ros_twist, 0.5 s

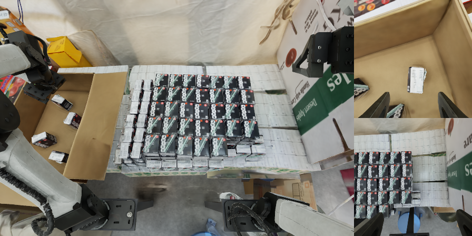R 275 -278 392, 46 0 -89, -2 -100 0, 94. L 393 486 130, 14 46 -88, 94 -35 -3, 63. Camera 44 3 642, 43 1 -90, 1 -100 -1

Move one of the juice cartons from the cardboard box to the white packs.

right_twist: {linear: {x: 0.000, y: 0.000, z: 0.000}, angular: {x: 0.00, y: 0.00, z: 0.00}}
right_gripper: {position: 0.094}
left_twist: {linear: {x: -0.001, y: -0.001, z: -0.002}, angular: {x: 0.00, y: -0.01, z: 0.00}}
left_gripper: {position: 0.064}
